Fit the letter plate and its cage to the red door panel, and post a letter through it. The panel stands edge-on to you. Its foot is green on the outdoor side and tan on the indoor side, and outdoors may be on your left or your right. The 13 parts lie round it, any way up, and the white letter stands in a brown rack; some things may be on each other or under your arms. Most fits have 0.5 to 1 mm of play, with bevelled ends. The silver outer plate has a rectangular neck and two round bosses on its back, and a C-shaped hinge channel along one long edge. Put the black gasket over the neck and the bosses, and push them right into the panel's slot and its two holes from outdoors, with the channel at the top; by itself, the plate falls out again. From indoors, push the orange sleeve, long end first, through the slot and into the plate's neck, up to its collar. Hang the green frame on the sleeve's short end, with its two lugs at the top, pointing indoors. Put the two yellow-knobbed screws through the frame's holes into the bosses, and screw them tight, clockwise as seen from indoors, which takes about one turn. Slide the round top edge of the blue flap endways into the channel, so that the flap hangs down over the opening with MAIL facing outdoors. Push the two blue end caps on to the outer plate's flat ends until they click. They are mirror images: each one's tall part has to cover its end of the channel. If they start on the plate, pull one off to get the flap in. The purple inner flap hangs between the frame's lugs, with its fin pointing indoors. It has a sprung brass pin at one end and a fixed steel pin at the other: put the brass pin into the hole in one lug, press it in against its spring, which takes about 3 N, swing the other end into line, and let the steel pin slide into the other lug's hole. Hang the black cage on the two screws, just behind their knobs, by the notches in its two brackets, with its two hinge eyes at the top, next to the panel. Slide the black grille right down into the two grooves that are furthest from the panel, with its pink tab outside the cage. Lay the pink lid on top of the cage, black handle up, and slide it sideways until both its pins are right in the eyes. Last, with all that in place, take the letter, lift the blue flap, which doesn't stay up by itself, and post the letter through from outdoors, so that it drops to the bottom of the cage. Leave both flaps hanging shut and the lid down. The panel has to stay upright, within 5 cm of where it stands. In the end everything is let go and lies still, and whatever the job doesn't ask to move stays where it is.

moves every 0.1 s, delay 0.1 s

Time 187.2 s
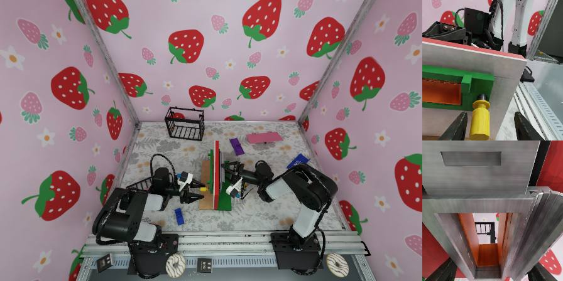C551 R509677347404499528501400500072 L490679322600503495495482402050

L497498512503495500500
L497497512504495500500
L497497512504495500500
L497499511503496500500
L497500511502496501500
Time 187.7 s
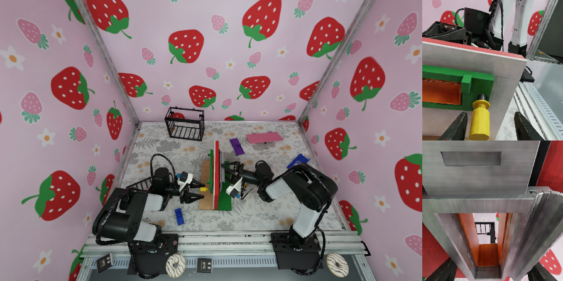C551 R509677347404499528501400500072 L490679322600503495495483402050

L497500511502496501500
L497500511502496501500
L497498512503495500500
L497497512504495500500
L497497512504495500500
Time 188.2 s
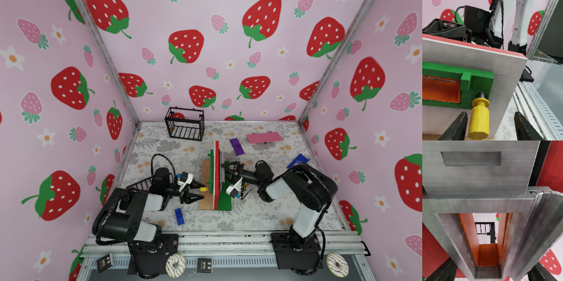C551 R509677347404499528501400500072 L490679322600504495495482402050

L497499511503496500500
L497500511502496501500
L497500511502496501500
L497500511502495501500
L497498512503495500500
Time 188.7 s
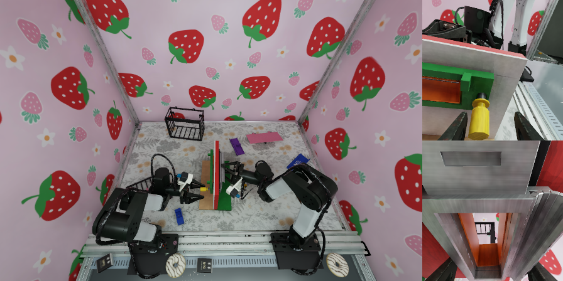C551 R509677347404499528501400500072 L490679322600504495495481402050

L497497512504495500500
L497498512504495500500
L497499511502496501500
L497500511502496501500
L497500511502496501500
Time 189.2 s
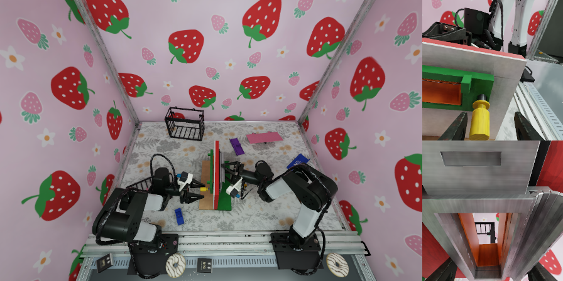C551 R509677347404499528501400500072 L490679322600503495495482402050

L497498512503495500500
L497497512504495500500
L497498512504495500500
L497499511503496500500
L497500511502496501500
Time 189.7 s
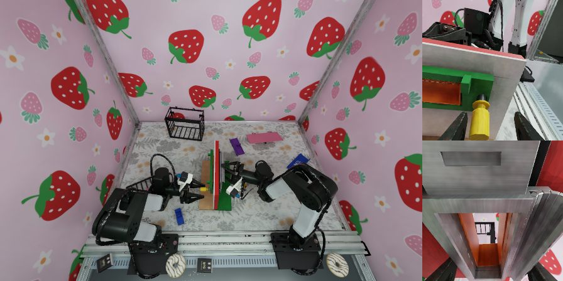C551 R509677347404499528501400500072 L490679322600503495495483402050

L497501511502496501500
L497500511501495501500
L497498512503495500500
L497498512503495500500
L497498512503495500500
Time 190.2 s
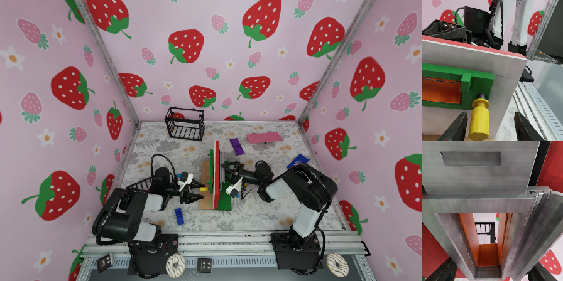C551 R509677347404499528501400500072 L490679322600503495495483402050

L497500511502496501500
L497501511502496501500
L497500511502496501500
L497498511503495500500
L497498512503495500500
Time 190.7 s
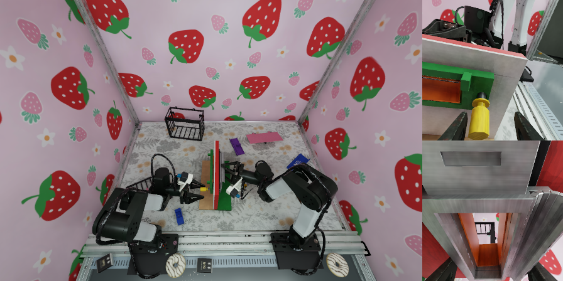C551 R509677347404499528501400500072 L490679322600504495495481402050

L497498512504495500500
L497500511503496501500
L497500511502496501500
L497500511502496501500
L497498512503495500500
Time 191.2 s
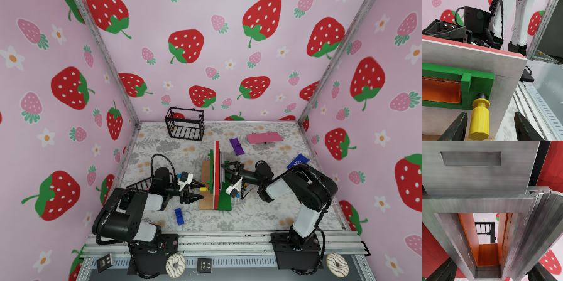C551 R509677347404499528501400500072 L490679322600504495495481402050

L497497512504495500500
L497497512504495500500
L497499511502496500500
L497500511502496501500
L497500511502495501500
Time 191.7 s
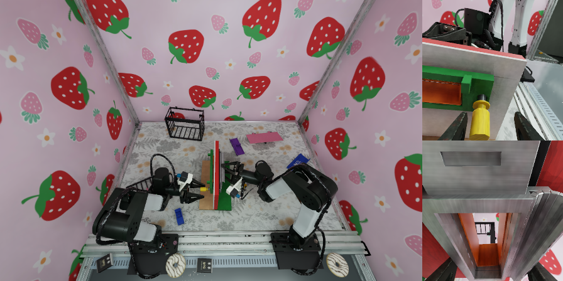C551 R509677347404499528501400500072 L490679322600503495495483402050

L497500511502496501500
L497498511503495500500
L497498512503495500500
L497498512503495500500
L497500511502496501500
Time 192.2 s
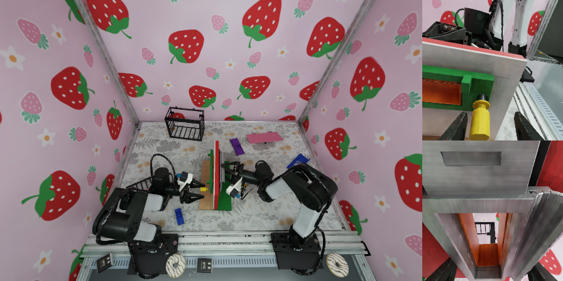C551 R509677347404499528501400500072 L490679322600503495495483402050

L497501510502496501500
L497500511502496501500
L497499511503495500500
L497498512504495500500
L497498512504495500500
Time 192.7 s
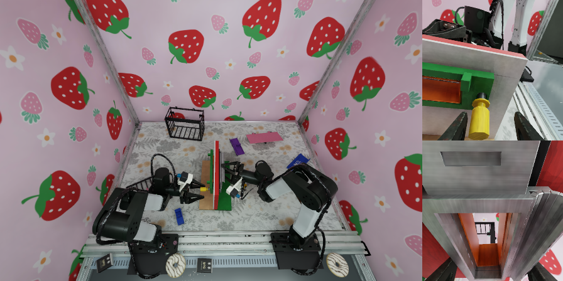C551 R509677347404499528501400500072 L490679322600503495495482402050

L497499511502496501500
L497500511502496501500
L497500511502496501500
L497498512503495500500
L497497512504495500500
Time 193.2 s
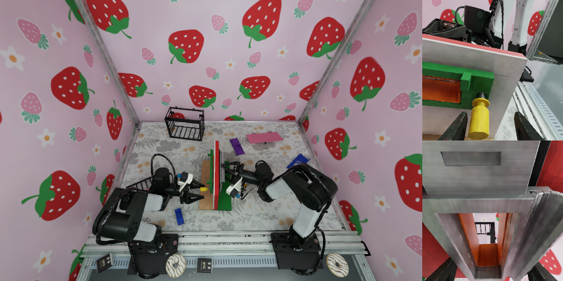C551 R509677347404499528501400500072 L490679322600504495495481402050

L497497512504495500500
L497499511503496501500
L497500511502496501500
L497500511502495501500
L497498512503495500500
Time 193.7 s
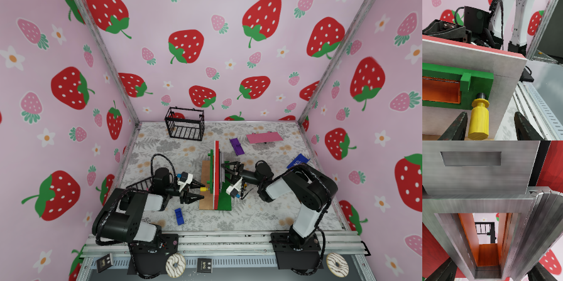C551 R509677347404499528501400500072 L490679321600504495495481402050

L497498512503495500500
L497498512503495500500
L497500511502495501500
L497500511502496501500
L497501511502496501500
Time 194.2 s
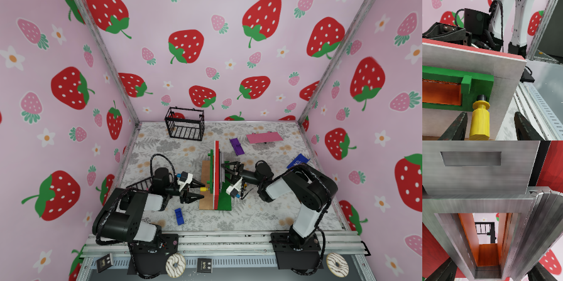C551 R509677347404499528501400500072 L490679322600503495495482402050

L497499511503495501500
L497498512503495500500
L497498512504495500500
L497498512503495500500
L497500511503496501500
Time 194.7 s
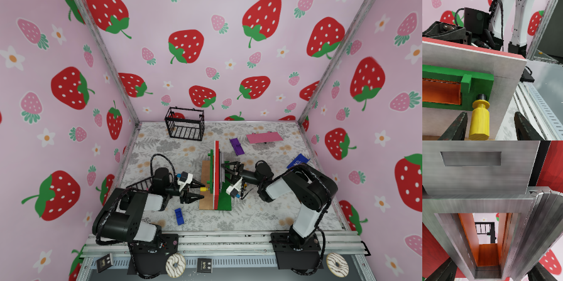C551 R509677347404499528501400500072 L490679322600503495495482402050

L497500511502496501500
L497500511502496501500
L497498512503495500500
L497497512504495500500
L497497512504495500500
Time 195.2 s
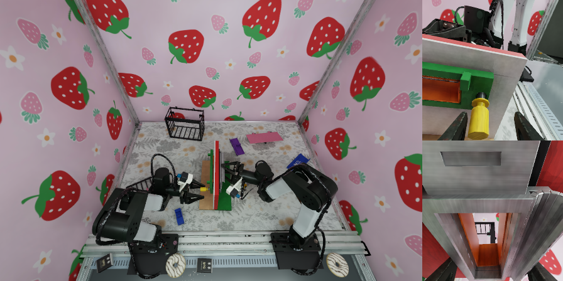C551 R509677347404499528501400500072 L490679322600503495495482402050

L497499511503496500500
L497500511502496501500
L497500511502495501500
L497500511502495501500
L497499512503495500500
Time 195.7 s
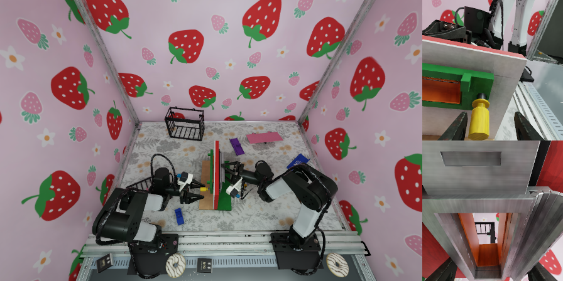C551 R509677347404499528501400500072 L490679322600503495495482402050

L497498512503495500500
L497499512503495500500
L497500511502496501500
L497501510502496501500
L497500510501496501500
